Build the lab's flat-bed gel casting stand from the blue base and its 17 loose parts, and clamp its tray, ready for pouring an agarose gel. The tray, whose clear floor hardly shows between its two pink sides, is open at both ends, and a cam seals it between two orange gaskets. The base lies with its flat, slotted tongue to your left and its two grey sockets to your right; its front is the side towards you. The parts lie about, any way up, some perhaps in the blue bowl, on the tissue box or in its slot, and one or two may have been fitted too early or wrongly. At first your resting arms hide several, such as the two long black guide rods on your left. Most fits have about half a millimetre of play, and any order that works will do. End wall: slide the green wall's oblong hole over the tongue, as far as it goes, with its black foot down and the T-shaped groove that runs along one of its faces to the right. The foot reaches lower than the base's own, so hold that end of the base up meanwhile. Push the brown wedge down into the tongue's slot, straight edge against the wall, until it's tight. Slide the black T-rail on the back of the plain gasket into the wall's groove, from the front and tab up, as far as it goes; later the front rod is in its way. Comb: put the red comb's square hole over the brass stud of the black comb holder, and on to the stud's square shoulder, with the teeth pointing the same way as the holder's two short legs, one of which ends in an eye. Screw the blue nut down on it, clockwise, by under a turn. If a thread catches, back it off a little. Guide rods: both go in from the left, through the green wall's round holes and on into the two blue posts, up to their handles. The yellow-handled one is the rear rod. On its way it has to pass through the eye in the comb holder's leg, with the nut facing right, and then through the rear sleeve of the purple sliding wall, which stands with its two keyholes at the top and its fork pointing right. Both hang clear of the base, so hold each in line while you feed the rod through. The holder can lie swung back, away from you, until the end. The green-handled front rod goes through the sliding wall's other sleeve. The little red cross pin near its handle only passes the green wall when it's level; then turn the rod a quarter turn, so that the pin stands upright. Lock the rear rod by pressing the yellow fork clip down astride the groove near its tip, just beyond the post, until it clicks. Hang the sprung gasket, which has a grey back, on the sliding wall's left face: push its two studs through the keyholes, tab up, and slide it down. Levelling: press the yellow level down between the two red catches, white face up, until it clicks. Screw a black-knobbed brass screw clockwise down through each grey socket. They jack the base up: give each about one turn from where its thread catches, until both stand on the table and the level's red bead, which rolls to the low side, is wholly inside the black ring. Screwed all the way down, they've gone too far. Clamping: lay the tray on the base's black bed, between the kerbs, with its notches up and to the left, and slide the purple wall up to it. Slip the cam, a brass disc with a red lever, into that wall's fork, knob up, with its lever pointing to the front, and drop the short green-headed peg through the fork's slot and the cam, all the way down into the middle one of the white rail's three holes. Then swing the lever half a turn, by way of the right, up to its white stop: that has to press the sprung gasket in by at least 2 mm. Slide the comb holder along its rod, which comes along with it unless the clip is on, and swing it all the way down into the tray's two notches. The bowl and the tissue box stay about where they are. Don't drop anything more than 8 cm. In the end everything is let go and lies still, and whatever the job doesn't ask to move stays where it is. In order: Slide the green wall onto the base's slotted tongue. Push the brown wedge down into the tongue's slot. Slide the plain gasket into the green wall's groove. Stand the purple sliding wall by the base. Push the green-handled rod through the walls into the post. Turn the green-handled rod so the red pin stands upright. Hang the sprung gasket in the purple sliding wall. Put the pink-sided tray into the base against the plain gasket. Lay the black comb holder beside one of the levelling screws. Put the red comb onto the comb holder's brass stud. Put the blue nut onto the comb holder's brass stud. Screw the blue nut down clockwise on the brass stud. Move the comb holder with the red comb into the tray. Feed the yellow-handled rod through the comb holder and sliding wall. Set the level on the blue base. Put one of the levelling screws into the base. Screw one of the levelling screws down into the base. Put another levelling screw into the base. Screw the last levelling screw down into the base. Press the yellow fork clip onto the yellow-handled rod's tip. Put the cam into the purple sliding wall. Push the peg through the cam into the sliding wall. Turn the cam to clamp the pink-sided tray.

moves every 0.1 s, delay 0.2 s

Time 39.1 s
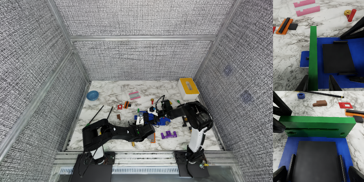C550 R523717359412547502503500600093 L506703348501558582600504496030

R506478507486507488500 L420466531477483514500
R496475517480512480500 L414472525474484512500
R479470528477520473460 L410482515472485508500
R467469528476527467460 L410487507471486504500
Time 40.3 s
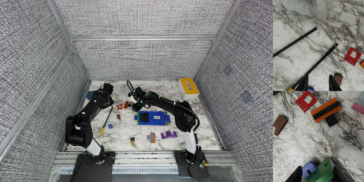C550 R490701370468591527573506568047 L432690371478593530583501555030

R446500479526543510500 L475510464491494493500
R446502476528539516500 L486500472494497497500
R457510478524530518500 L495495478495500500500
R463513482521522519500 L498495479495500500500
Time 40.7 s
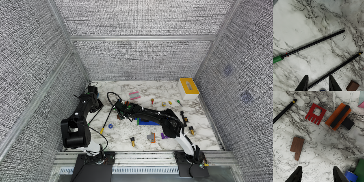C550 R471706359484583554592494538047 L420695365484596523576497565030

R479511495514513513500 L499498480494500500500
R491511504508506507500 L499498480494500500500
R496504509505504504500 L499499480494500501500
R496498508504503503500 L498498480494500501500
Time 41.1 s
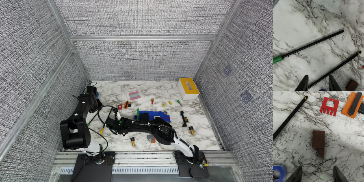C550 R463714351484574565597498526047 L420694365485596524576496564030

R495495507504502503500 L498499481494500501500
R495493506504502503500 L498500484494500501500
R495492506504502504500 L498502488495500501500
R495492506504502504500 L498502493497500501500
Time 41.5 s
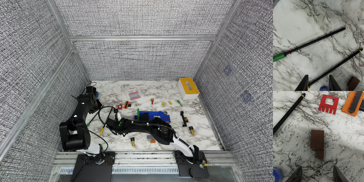C550 R464716352485574566597497525047 L420693362485596522577497564030

R495493505504502503500 L498501497
R497494504503501502500
R497496502
R498497501
